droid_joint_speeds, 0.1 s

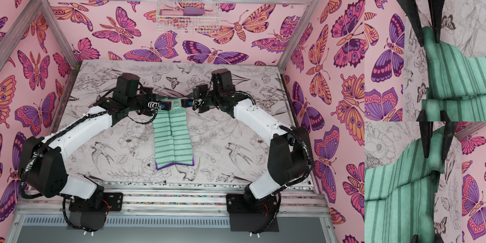R joints 25 89 66 -15 -35 -78, 355 -37 212, 35 79 -50, 71 13 69, 12. L joints -29 81 61 -14 20 71, 342 51 224, 51 -68 -52, -69 3 -72, 11. Camera -183 -13 926, 52 -1 -86, 1 -100 2

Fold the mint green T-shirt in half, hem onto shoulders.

[0.17, -0.54, -0.59, 0.12, 0.17, 0.04, 1.00, -0.37, -0.44, -0.51, 0.18, -0.35, -0.14, 1.00]
